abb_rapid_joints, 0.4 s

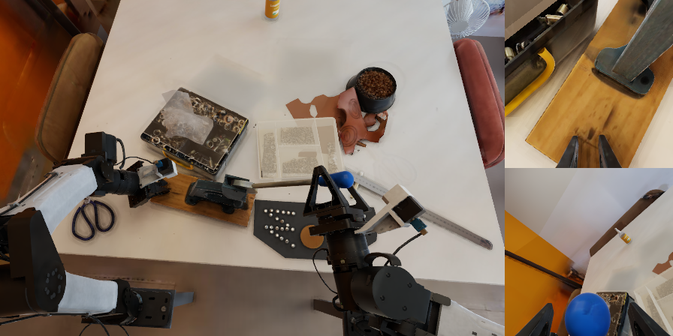R joints 70 54 37 23 58 44, 231 -98 333, 98 20 5, 17 -63 -76, 71. L joints 11 94 49 -37 34 78, 293 267 32, 20 -54 -82, -94 -35 0, 21. Camera 58 25 779, 38 1 -93, 5 -100 1
T_ROB_R: MoveAbsJ [69.9,54.0,37.4,22.7,58.5,43.5], vmax, fine, tool0;
T_ROB_R: g_MoveTo 71.3;
T_ROB_L: MoveAbsJ [10.6,94.5,48.5,-37.1,34.4,77.7], vmax, fine, tool0;
T_ROB_L: g_MoveTo 20.9;

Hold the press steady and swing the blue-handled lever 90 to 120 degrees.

T_ROB_R: MoveAbsJ [72.8,52.6,36.6,22.5,61.5,42.4], vmax, fine, tool0;
T_ROB_R: g_MoveTo 80.2;
T_ROB_L: MoveAbsJ [10.5,91.9,52.3,-43.8,34.0,78.3], vmax, fine, tool0;
T_ROB_L: g_MoveTo 19.8;
